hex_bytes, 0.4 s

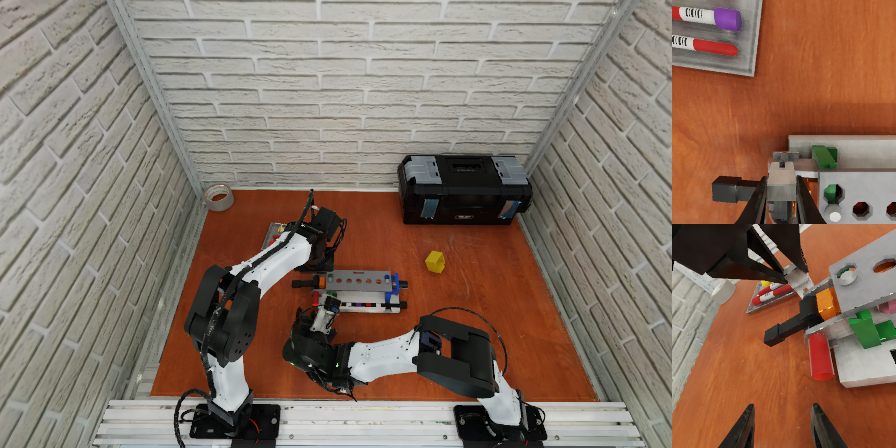R -73 823 356, -28 38 88, 83 56 2, 38. L -51 798 486, 1 95 32, 100 0 -2, 19. Camera 895, 1 78 62, 100 -1 0

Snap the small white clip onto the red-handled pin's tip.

8008008008008008009767AF7EE85B80F7BE80EFFF
